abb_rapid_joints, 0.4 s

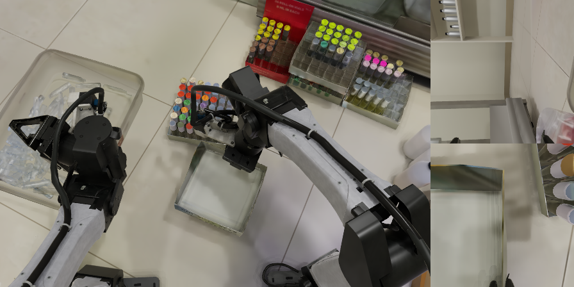R joints 26 90 69 -60 -10 -37, 263 -56 113, 7 23 -97, 90 -43 -4, 4. L joints -10 65 28 23 -74 77, 279 332 234, 42 91 -6, -1 -6 -100, 56. Camera -19 0 845, 39 -2 -92, -4 -100 0
T_ROB_R: MoveAbsJ [25.8,89.7,69.0,-60.4,-9.8,-37.2], vmax, fine, tool0;
T_ROB_R: g_MoveTo 4.2;
T_ROB_L: MoveAbsJ [-10.0,64.8,28.4,23.1,-74.2,77.1], vmax, fine, tool0;
T_ROB_L: g_MoveTo 56.1;

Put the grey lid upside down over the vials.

T_ROB_R: MoveAbsJ [20.6,89.7,82.3,-69.6,-5.6,-22.9], vmax, fine, tool0;
T_ROB_R: g_MoveTo 1.6;
T_ROB_L: g_MoveTo 56.3;
